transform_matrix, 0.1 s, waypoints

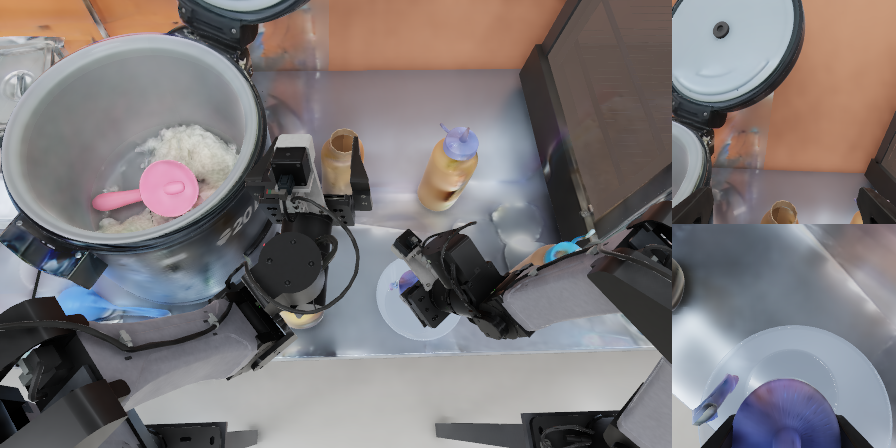R 247 -94 111, 35 30 -89, 65 -76 0, 57. L 341 75 411, 99 -11 6, -12 -98 16, 92. Camera 36 70 885, 40 -3 -92, -3 -100 2
right matrix: 0.680 0.645 0.348 0.247 0.573 -0.764 0.298 -0.094 0.458 -0.003 -0.889 0.111; gripper: 0.057
left matrix: -0.045 -0.119 0.992 0.341 0.165 -0.980 -0.110 0.075 0.985 0.158 0.064 0.411; gripper: 0.092

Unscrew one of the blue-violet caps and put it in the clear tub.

right matrix: 0.673 0.645 0.363 0.253 0.567 -0.765 0.306 -0.088 0.475 0.000 -0.880 0.083; gripper: 0.017
left matrix: -0.045 -0.119 0.992 0.340 0.165 -0.980 -0.110 0.075 0.985 0.158 0.064 0.410
